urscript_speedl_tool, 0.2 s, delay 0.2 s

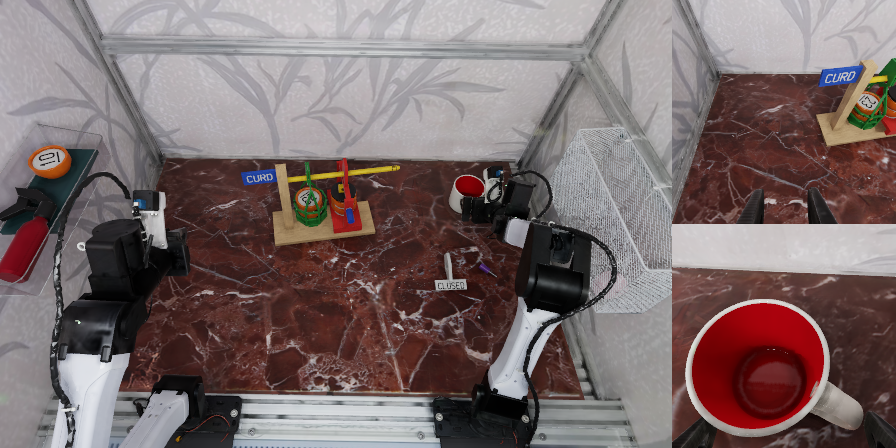R 404 880 683, -8 58 81, 100 2 8, 95. L -289 611 398, 1 49 87, 100 0 -1, 28. Camera 945, 1 82 57, 100 -1 0

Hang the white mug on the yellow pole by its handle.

speedl(in_tool([0.001, -0.001, 0.001, 0.00, 0.00, 0.00]), a=5) # right
rq_move(0) # right
speedl(in_tool([0.000, 0.000, 0.000, 0.00, 0.00, 0.00]), a=5) # left
rq_move(179) # left
